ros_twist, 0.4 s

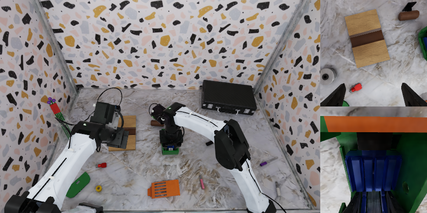R 320 8 46, -4 -2 -100, 4 -100 1, 39. L 293 245 168, 51 -10 -86, -19 -98 0, 88. Camera -136 88 848, 66 -4 -75, -2 -100 3

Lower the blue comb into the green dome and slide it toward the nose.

right_twist: {linear: {x: 0.001, y: -0.003, z: -0.001}, angular: {x: 0.00, y: 0.00, z: 0.01}}
right_gripper: {position: 0.039}
left_twist: {linear: {x: 0.000, y: 0.000, z: 0.000}, angular: {x: 0.00, y: 0.00, z: 0.00}}
left_gripper: {position: 0.088}
